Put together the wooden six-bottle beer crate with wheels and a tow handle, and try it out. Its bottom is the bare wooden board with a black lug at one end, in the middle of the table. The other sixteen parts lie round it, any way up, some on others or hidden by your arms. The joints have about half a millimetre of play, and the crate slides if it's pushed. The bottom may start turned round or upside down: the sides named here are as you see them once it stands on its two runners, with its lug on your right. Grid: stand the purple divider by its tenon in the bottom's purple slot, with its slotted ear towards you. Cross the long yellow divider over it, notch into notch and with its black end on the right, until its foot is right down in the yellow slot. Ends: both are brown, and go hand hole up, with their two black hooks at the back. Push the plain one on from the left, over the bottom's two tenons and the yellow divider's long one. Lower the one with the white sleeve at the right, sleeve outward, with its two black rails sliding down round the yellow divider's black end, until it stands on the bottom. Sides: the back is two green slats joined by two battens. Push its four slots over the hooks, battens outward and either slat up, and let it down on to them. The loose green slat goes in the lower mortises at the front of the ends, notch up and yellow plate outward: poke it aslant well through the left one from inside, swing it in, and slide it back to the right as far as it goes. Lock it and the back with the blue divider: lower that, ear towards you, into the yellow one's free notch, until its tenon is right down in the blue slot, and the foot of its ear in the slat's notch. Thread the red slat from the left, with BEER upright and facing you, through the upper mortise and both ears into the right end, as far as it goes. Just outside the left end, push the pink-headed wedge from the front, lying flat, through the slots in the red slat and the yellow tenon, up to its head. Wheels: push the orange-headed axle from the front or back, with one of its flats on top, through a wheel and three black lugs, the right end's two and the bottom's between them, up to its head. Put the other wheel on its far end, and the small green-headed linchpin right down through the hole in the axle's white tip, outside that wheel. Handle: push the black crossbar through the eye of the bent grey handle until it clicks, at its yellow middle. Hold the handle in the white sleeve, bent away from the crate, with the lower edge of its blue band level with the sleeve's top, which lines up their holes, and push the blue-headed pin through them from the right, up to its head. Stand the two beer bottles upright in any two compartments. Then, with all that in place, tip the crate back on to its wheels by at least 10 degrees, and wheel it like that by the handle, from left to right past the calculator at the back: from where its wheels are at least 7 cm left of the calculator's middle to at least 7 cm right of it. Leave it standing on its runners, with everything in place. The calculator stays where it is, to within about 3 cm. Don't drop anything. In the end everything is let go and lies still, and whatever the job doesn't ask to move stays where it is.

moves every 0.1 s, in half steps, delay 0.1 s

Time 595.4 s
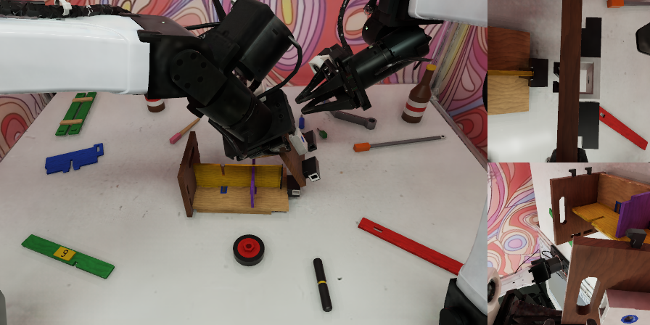C543 R523573365414550487551586499019 L515581349550578537585448496010

R521514487542468499500 L500494500
R525514489543468497500 L500494500
R524516491543468497500 L500494500
R524516491543468497500 L500494500
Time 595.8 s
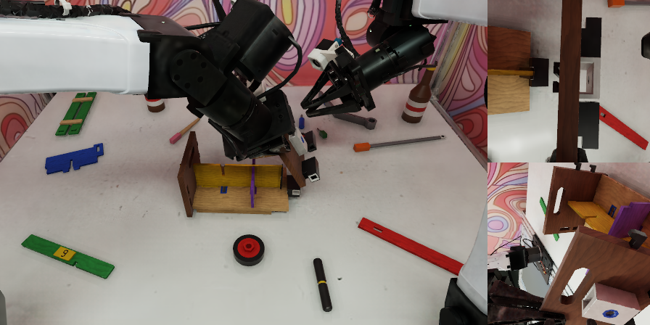C543 R525574364416553486549584524019 L515581349550579536585448496010

R524516491545468498500 L500494500
R524514491545468498500 L500494500
R523514488545468498500 L504494498503500506490
R522514485543468497500 L507492495505500515490
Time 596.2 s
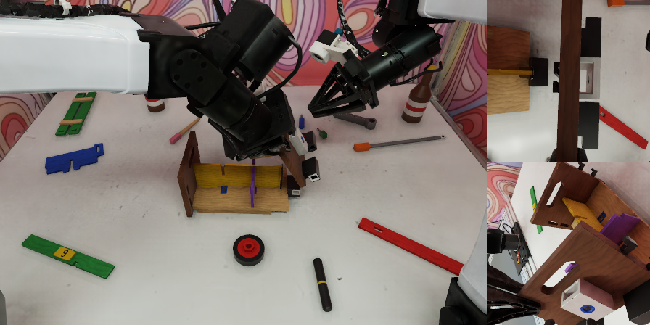C543 R528575365418556487544575549019 L515581349550579536585448496010

R523514484543468497500 L507496495508500523490
R523514484543468497500 L505512499507498532490
R524512482545468498500 L499536495505498542490
R522510483547468499500 L492544498505496547490
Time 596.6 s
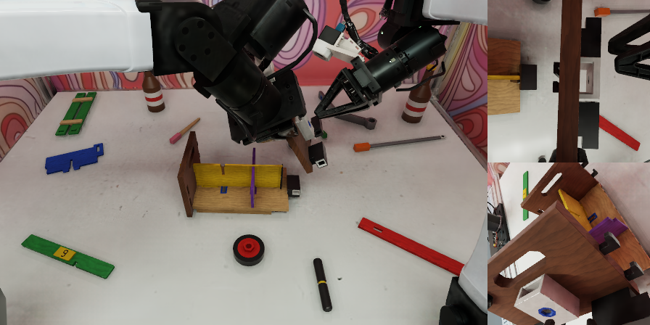C543 R531577365420559488535563569019 L517574349547579540587451494010

R522508483547468499500 L486542496507496548490
R522504483549468499500 L485536498507496548490
R522502483549468499500 L485534498508496546490
R522504483549468499500 L484534500507496548490
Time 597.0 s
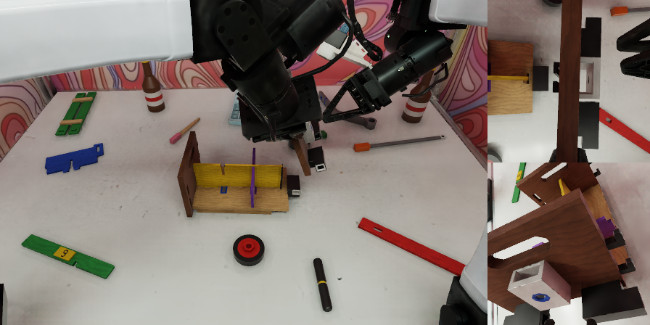C543 R534579364421560490524546586019 L519574349534584543593465494010

R523504484549468499500 L480536498509496549490
R523506484548468498500 L479536497508496551490
R522506483548468498500 L477536496509494552490
R522504483548468498500 L476534498509494552490
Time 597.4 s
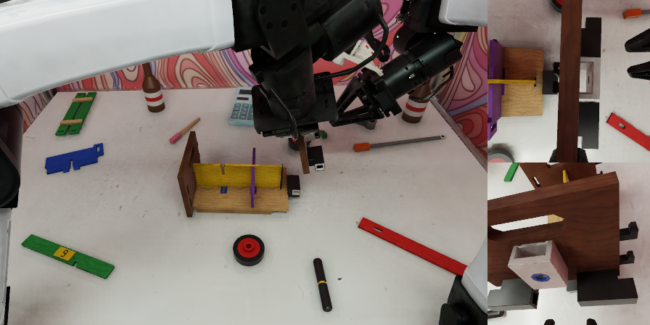C543 R537580364422562494511524596019 L521573349522586546597478494010

R516502481536474498500 L471544497507494543490
R512500484524480498500 L467552497504494537490
R507500483515486497500 L467556497502494529490
R506500482510490499500 L475558499502496524490
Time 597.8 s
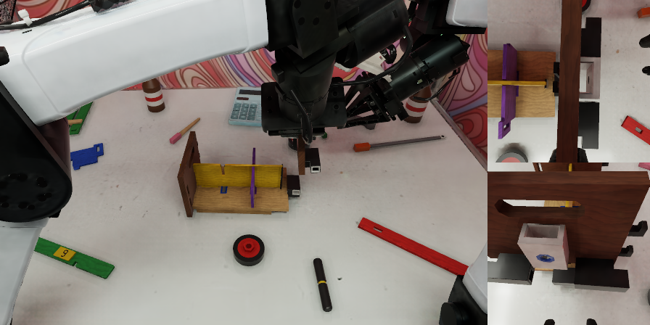C543 R539581364422563496500506600019 L521573349512587549599490493010

R507500481508492498500 L479560500501496522490
R507502481505494499500 L486552501503496518490
R507500481505494499500 L489540503504496514490
R506498482 L489532503505496512490
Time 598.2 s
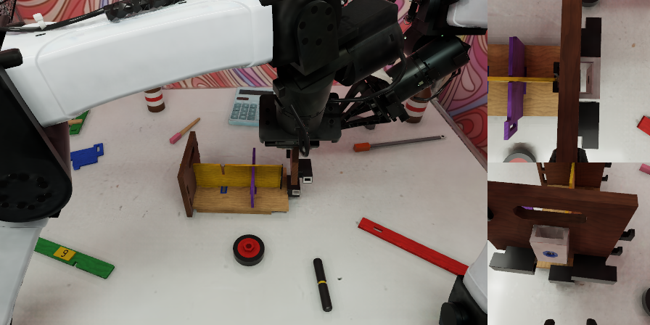C543 R540581365422563497497501600019 L519579348508588547600494494010

R504498481 L487528502505496512490
R504498481 L487526502505496512490
R504498481 L486524501505496512490
R503498483 L486524501504496514490
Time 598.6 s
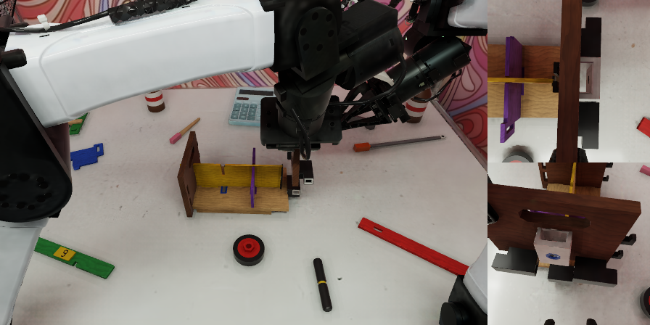C543 R540581364423563497495499600019 L520580349508588548600494494010

R503498488 L487520499505496512490
R502500489 L491514499502498508490
R500502493 L492514498500498507490
R500502496 L496512500
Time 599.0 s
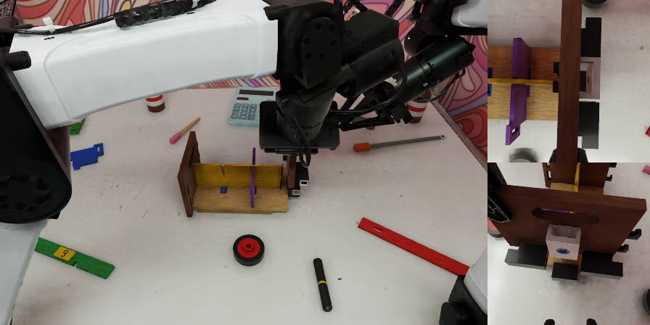C543 R540581363423564497495499600019 L518581349504587550600498495010

L497508501
L498508499
L500508500
L500504500
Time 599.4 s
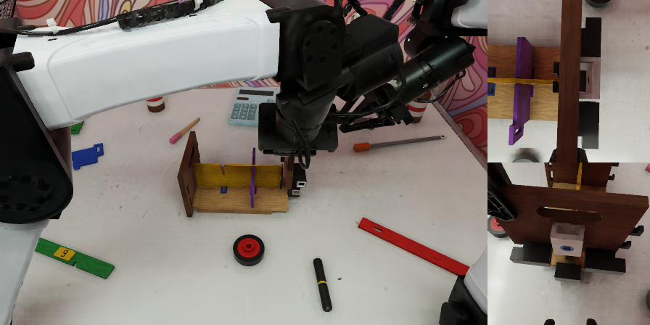C543 R540581362423564496495500600019 L518582349503587550600499496010

hold
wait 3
L503506499
L503512499
L503512499
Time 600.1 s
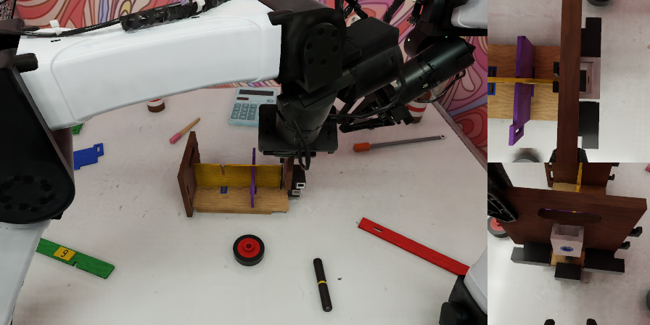C543 R540581362423564496495500600019 L518582349502587549600500496010

L504510500
L506502501
L506502501
L504502500
L504502500
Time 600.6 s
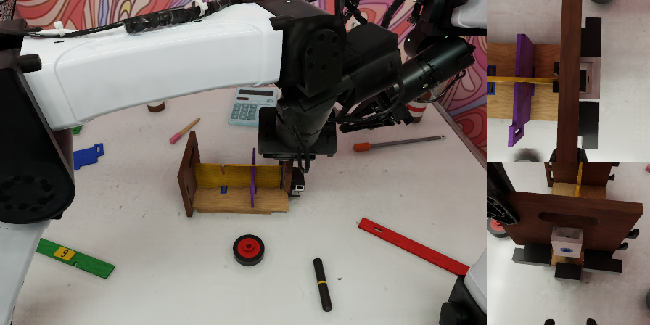C543 R540581362423564496495500600019 L518584349502587549600500496010

L503502499
hold
hold
hold
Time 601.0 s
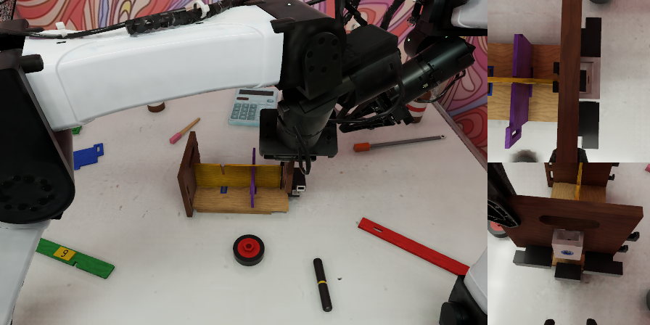C543 R540581362423564496495500600019 L518584349502587549600500496010

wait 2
L501502498
L501506498
L498508499
L496506502
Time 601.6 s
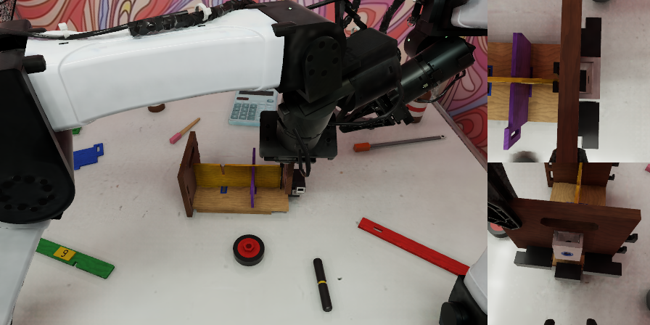C543 R540581362423564496495500600019 L518585349502587549600500496010

L496502502
L496496502
L497494501
L497494501
